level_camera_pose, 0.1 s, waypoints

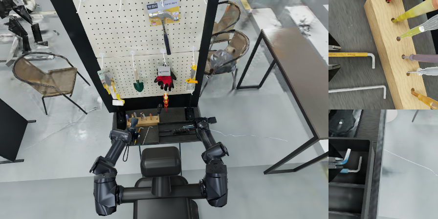R 213 1409 767, -4 93 36, 12 37 -92, 5. L -254 1408 684, 12 88 46, 97 0 -24, 23. Camera 1448, -2 84 55, 100 3 0
R553852442496593536512537408005 L436852421512588546597500476023

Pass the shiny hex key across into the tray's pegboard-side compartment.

R554853441496593536512536408000 L436852421511588546597501476024
